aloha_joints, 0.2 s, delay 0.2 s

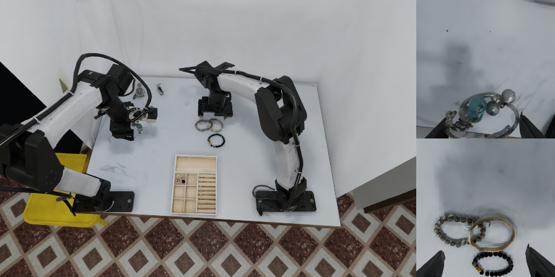R joints 36 118 89 -58 -1 36, 318 -68 56, 3 6 -100, 2 -100 -6, 80. L joints -19 81 64 -71 6 65, 221 218 133, 1 -10 -99, -99 -12 1, 68. Camera -196 -45 872, 46 0 -89, 0 -100 0
[-0.329, 1.408, 1.109, -1.241, 0.103, 1.126, 0.74, 0.629, 2.052, 1.551, -1.021, -0.025, 0.620, 0.87]

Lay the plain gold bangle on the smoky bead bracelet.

[-0.329, 1.409, 1.110, -1.241, 0.104, 1.126, 0.68, 0.604, 2.034, 1.415, -0.897, -0.086, 0.580, 0.86]
